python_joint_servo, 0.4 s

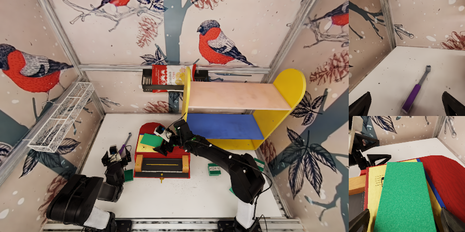R joints 38 112 84 -8 -31 -21, 372 95 184, 23 83 -50, 97 -26 0, 94. L joints -7 90 9 73 -26 0, 346 336 124, 93 34 -15, 33 -94 -9, 94. Camera -50 21 875, 67 -1 -75, 0 -100 2
right.servo_j([0.672, 1.952, 1.466, -0.136, -0.537, -0.373])
right.gripper.move(0.094)
left.servo_j([-0.125, 1.576, 0.157, 1.268, -0.458, 0.005])
left.gripper.move(0.094)

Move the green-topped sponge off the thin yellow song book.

right.servo_j([0.672, 1.952, 1.462, -0.136, -0.537, -0.373])
right.gripper.move(0.090)
